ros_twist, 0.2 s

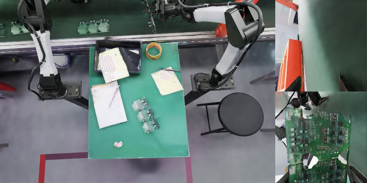R 338 -77 132, 16 92 -34, 25 -38 -89, 82. L 566 253 39, 27 -85 -45, -53 26 -81, 57. Camera -237 4 889, 23 0 -97, -6 -100 -1

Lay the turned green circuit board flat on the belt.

right_twist: {linear: {x: 0.003, y: -0.001, z: 0.001}, angular: {x: -0.01, y: 0.01, z: -0.01}}
right_gripper: {position: 0.071}
left_twist: {linear: {x: -0.118, y: -0.250, z: 0.064}, angular: {x: -0.32, y: -0.60, z: -0.64}}
left_gripper: {position: 0.058}
